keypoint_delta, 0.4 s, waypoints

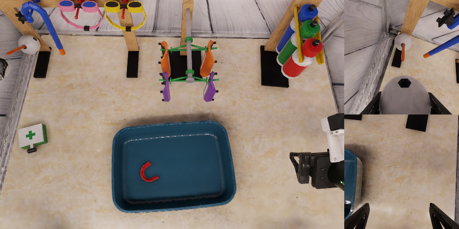R 327 536 90, -5 85 52, 100 1 7, 87. L -479 535 328, -1 70 72, 95 -21 21, 62. Camera 754, 0 94 34, 100 0 0

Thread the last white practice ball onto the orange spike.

R500500500496500499505500500 L493501507488489508513482520
